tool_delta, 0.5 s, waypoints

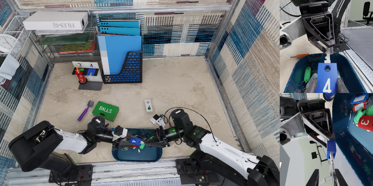R 33 746 236, -93 30 -23, 31 95 -3, 26. L -32 771 248, 98 15 -16, -16 0 -99, 30. Camera 889, 0 83 56, 100 0 0

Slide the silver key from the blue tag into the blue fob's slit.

R509507507499505503499 L500500500500500500470
